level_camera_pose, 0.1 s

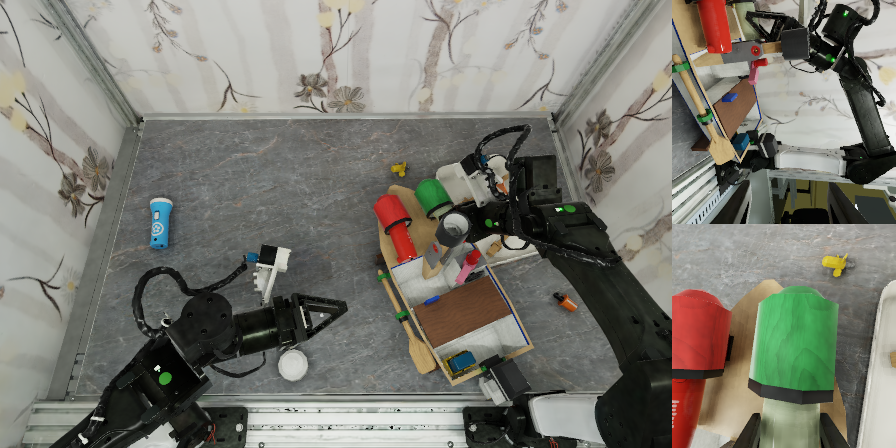R 224 694 364, -48 76 44, 84 26 48, 37. L -4 590 151, 94 18 28, 21 -97 -10, 54. Camera 858, 0 89 45, 100 0 0
R556674341452576544584526548037 L499648288594518528521403490054

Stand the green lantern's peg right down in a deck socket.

R555673340450575543583526549054 L499648288594517528521403490054
